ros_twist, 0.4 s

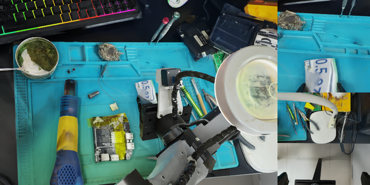R 190 -350 318, 50 0 -87, 3 -100 1, 93. L 399 -63 15, 79 12 -61, 14 -99 -1, 40. Camera 151 200 707, 34 -31 -89, -10 -95 29

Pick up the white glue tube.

right_twist: {linear: {x: 0.000, y: 0.000, z: 0.000}, angular: {x: 0.00, y: 0.00, z: 0.00}}
right_gripper: {position: 0.093}
left_twist: {linear: {x: -0.007, y: -0.006, z: 0.043}, angular: {x: 0.00, y: 0.01, z: -0.33}}
left_gripper: {position: 0.036}
